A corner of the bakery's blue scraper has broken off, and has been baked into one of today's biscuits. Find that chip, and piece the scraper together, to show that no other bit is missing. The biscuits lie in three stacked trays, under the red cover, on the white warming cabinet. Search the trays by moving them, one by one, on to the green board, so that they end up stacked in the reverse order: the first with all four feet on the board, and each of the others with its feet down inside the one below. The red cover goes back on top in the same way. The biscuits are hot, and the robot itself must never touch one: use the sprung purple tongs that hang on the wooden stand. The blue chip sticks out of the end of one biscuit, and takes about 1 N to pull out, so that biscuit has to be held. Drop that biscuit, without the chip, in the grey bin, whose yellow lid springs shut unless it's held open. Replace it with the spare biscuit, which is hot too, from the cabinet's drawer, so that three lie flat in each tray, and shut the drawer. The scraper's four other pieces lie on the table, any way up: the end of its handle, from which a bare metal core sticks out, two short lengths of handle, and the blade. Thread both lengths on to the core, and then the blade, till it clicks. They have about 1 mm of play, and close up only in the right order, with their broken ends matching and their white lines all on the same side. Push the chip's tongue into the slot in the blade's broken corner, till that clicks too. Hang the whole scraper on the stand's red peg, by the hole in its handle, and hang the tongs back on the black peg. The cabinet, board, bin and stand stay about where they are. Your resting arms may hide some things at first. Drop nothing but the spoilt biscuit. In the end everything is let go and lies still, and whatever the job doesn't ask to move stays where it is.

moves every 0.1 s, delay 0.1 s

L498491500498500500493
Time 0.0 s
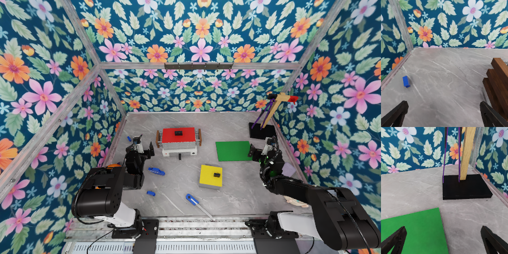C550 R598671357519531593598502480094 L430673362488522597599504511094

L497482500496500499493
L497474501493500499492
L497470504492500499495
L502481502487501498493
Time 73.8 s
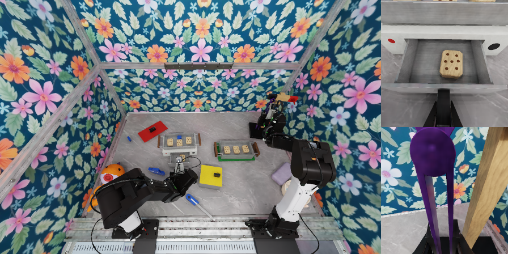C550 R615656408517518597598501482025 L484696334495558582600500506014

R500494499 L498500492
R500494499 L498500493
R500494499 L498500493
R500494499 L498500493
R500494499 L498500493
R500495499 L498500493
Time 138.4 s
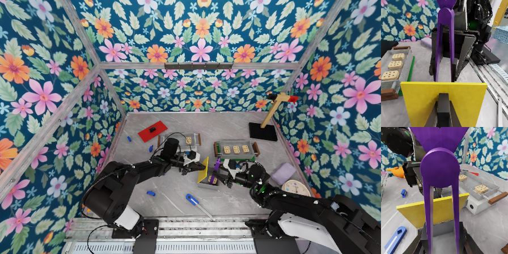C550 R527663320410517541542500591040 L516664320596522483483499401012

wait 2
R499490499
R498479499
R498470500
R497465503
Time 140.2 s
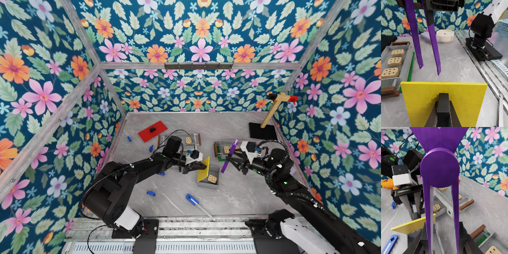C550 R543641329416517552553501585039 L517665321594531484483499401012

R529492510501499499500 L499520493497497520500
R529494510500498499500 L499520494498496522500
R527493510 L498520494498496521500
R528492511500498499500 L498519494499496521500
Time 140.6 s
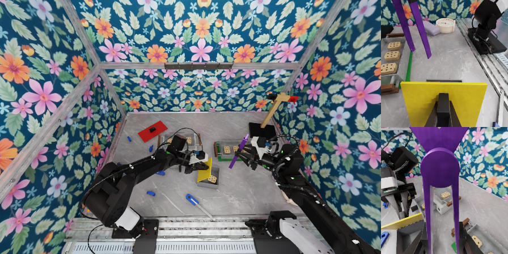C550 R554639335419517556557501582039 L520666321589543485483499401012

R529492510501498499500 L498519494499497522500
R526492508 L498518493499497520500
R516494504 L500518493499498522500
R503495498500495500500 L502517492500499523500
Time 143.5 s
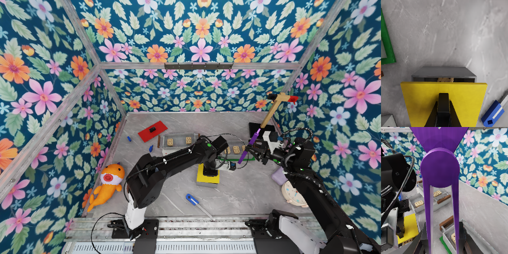C550 R565637339419516557558500582039 L530679320529596496485500401012

L506495495499501497500
L504495497
L503496498
L503496498
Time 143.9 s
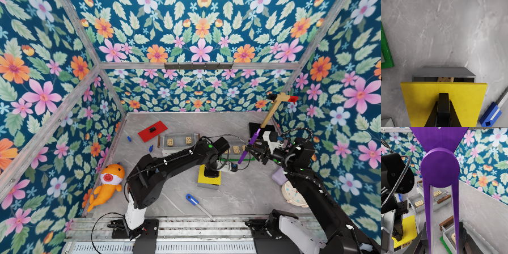C550 R565637339419517557558501582039 L531678318530595495483500401012

L503496498
L503496498
L503496498
L503496498
L502496498
L502497499
L502497499
L501497499
L501497499
L501497499
L501497499499500499527
L501497499499500499527
L500498499500500499517
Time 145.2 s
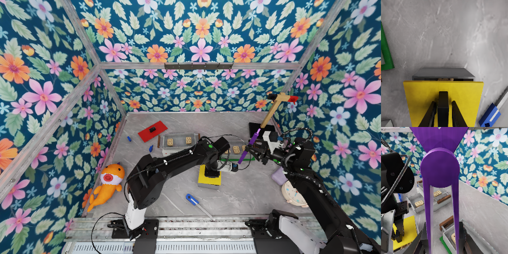C550 R565637339419517557558500582039 L532678318531595494483500401030

L496501500
L494503500
L493503500
L487492502500499503500
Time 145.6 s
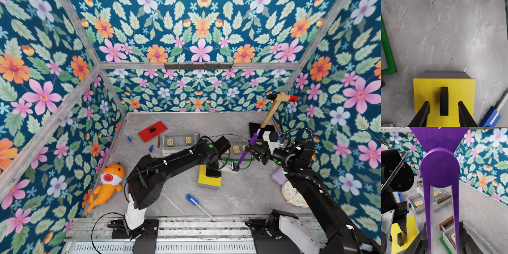C550 R565637339419517557558500582039 L534677318534594494483500402038

L482481503500498503500
L474472505500495503493
L467467505500493502493
L455475508500487503487
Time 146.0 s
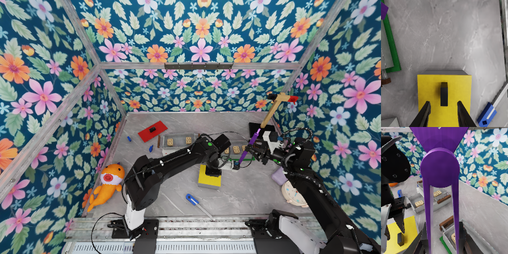C550 R565637339419517557558500582039 L533671318535593495484501401034

L447484509499482503491
L452498505498484505495
R488492497500503500500 L451506505498482505493
R477484493500507500500 L451510507498480505494
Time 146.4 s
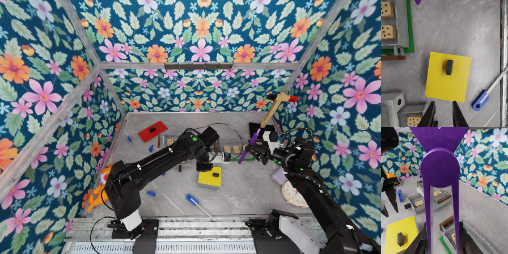C550 R565637339419517557558500582039 L522661321539592502497503400022

R476483492500508500500 L454511508499481505500
R477485496498513501500 L453507513501479503495
R479493503495517502500 L452507514502478502494
R483498506494517502500 L456509512501480503500
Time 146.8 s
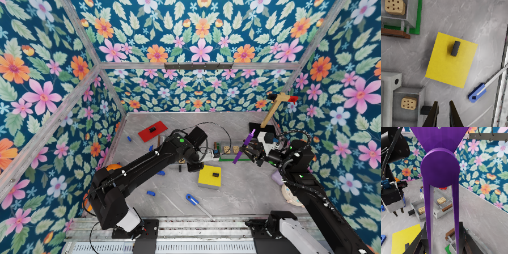C550 R554630334420515558558496581039 L511661322539592507514501401014

R485496508496519502500 L454508513502479503500
R486495511497522502500 L453509513502478503500
R488495510498519502500 L455511511501480504500
R488492510499520502500 L453510511501479504495
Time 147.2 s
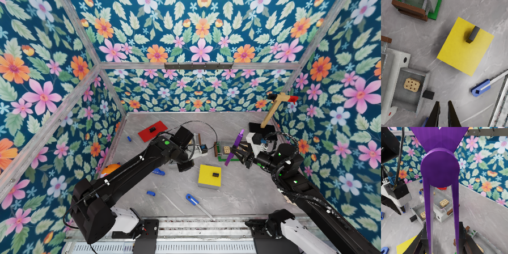C550 R544630332425517563564499577039 L499660325539591516533502406012

R489491512500523502500 L452510512501479503495
R489491511500520502500 L455512510500481504500
R487494512500521502500 L453511510500480503496
R488493514501523503500 L452511509500479503500
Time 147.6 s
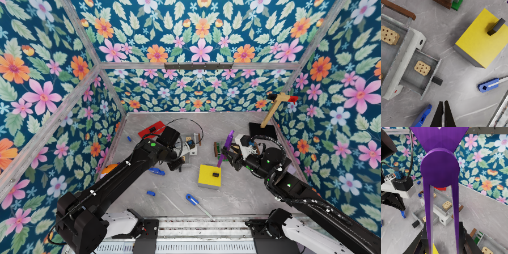C550 R535629331431519570571500570039 L488659328538589524550502413002

R488491512502520504500 L455513507500480503500
R487489511503521505500 L454512507500480503500
R487486512504522506500 L452512508500479503500
R487485510504520506500 L455512508499481503500
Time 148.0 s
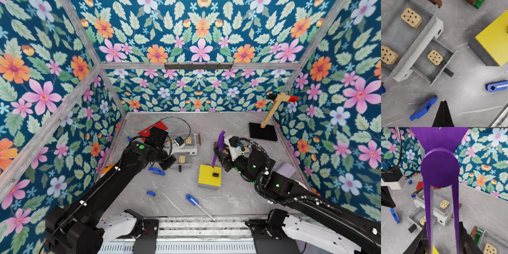C550 R528632332441523578579498561039 L476659330534588532565502424000

R486487510504520506500 L454512507499480503500
R486489510503521507500 L452512506499479502500
R486490508503519507500 L456513504499481502500
R485493507503519507500 L455513504499480502500
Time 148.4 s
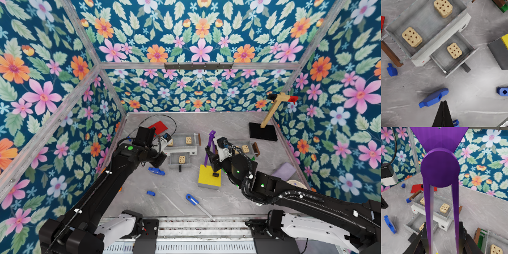C550 R519632332450522584586497551039 L464659333529587540579502439000

R484494507503520507500 L455513505499480501500
R486493507503518507500 L458513504498482501500
R484497505503518507500 L457512504498481501500
R484499505503519507500 L456512504498480500500
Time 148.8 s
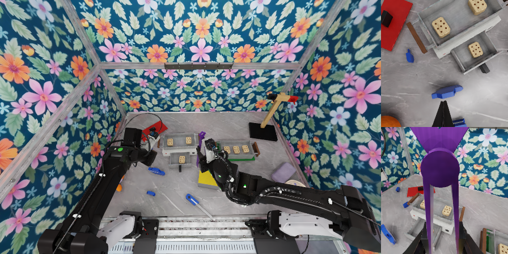C550 R510633333460522589591497541039 L452659336522586546589502455000

R485499504503517506500 L460513502498482500500
R483503503502518506500 L458514502498481500500
R483505503502519506500 L457514502498481499500
R485505503502517505500 L461513502498483500500
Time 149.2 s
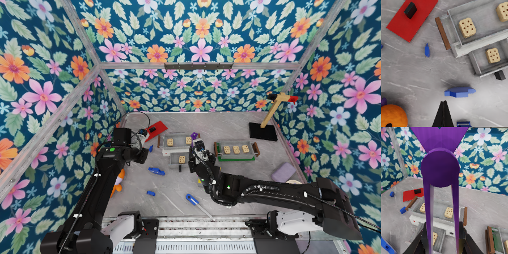C550 R502635333470520593595498531039 L440659338514585551596501472000

R484512502502517503500 L474514500497488500500
R487515502502517502500 L488516498496494500500
R486515501502517502500 L492516496495496501500
R490517500501515501500 L491517496495496501500
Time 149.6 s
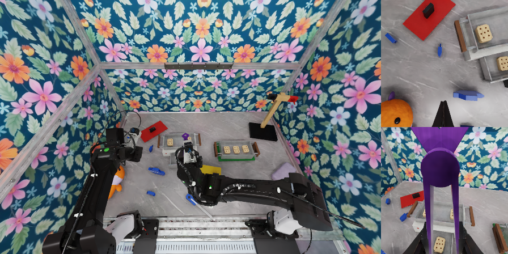C550 R493638334480519596598500520039 L434658339510584554598500481000

R496515500501513501500 L491517495495497501500
R499513501501512501500 L491517495495497501500
R500512500502511500500 L491517495495497502500
R500511499502509500500 L492517495495497502500
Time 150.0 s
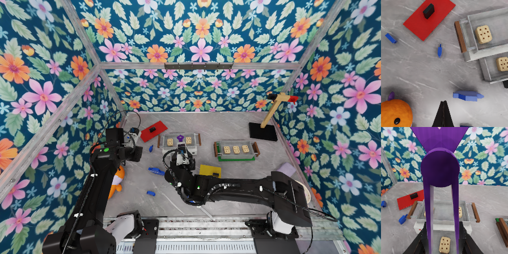C550 R488642335488519597599501512039 L434658340511583554598499482000

R501511498502508499500 L492517495495497502500
R501510498502508499500 L492517495495497502500
R500509498502508499500 L492517495495497502500
R500509498502508499500 L492518494494497502500
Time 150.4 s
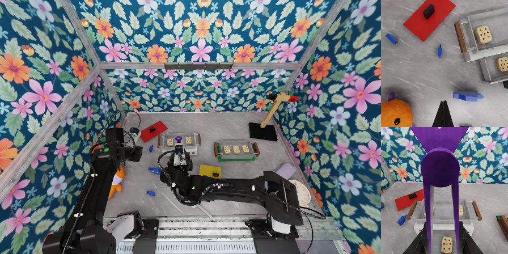C550 R486644335491519598600502509039 L434658340511583554598499482000

R503508498502507499500 L492515495495497502500
R505507497502506498500 L492509497497497502500
R507505497502506498500 L493506498498498502500
R506505497502505499500 L493505498498498502500
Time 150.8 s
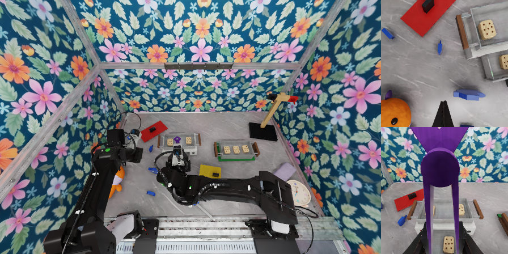C550 R485646336493519598600502507039 L434661339510585552598499482000

R506504497502505499500 L494505498498498502500
R506504497502505499500 L494505498498498502500
R506504497502505498500 L494505498498498502500
R506504497502505498500 L494505498498498502500
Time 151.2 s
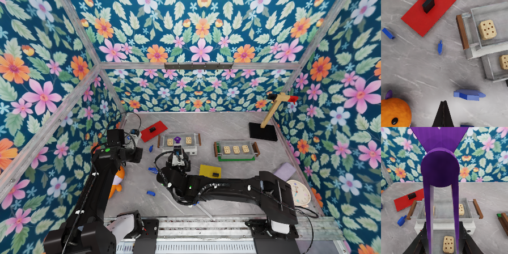C550 R485646335493519598600502507039 L434661339510585552598499483000

R505504497502505498500 L494505498498498502500
R505503497502505499500 L495505498
R505503497502505499500 L496504498
R505504497502505498500 L498503498
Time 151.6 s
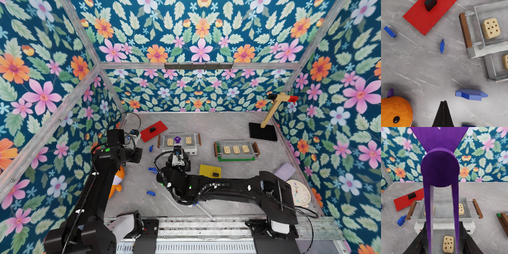C550 R485646335493520598600502506039 L433662339508586551599500484000

R505505497503505498500
R505504497503505498500
R505505497503505498500
R506505498502505498500
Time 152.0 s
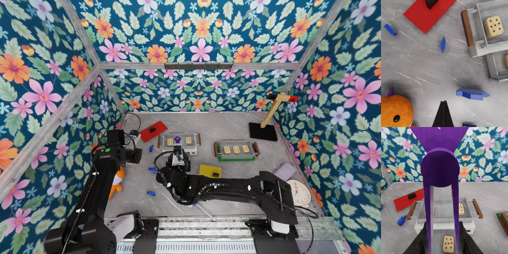C550 R485645335494520598600502506039 L432663338508586550599500484000

R506505498502505498500
R505505497502504498500
R505504497503504498500
R505504498503504498500
R505504498503505499500
R506506497502505498500
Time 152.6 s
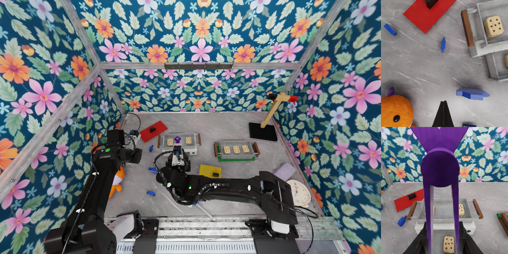C550 R485645335493519598600503506039 L432663338508586550599500484000

R506506497502505498500
R506506497502505498500
R506506497502505498500
R506506497502504498500
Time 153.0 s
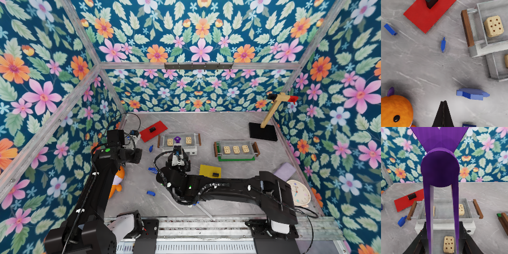C550 R485645335493519598600503506039 L432663338508586550599500485000

R504504504502504498500
R503503511502504497500
R503502520503504498500
R502502526502504498500
R503503530502504498500
R502504528502504499500
